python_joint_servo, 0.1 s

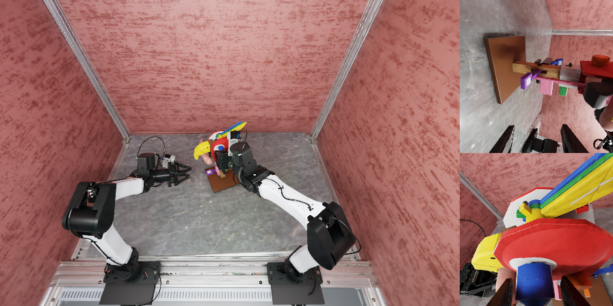R joints 36 87 65 -1 3 27, 390 -26 267, 77 50 -38, 36 -85 -38, 43. L joints -3 100 48 16 58 -58, 379 132 136, 35 -88 -32, 13 -29 95, 44. Camera -124 -60 889, 64 0 -77, 0 -100 0
right.servo_j([0.633, 1.513, 1.137, -0.016, 0.048, 0.476])
right.gripper.move(0.043)
left.servo_j([-0.055, 1.742, 0.829, 0.271, 1.019, -1.018])
left.gripper.move(0.044)

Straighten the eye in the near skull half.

right.servo_j([0.632, 1.520, 1.149, -0.017, 0.048, 0.480])
right.gripper.move(0.042)
left.gripper.move(0.045)
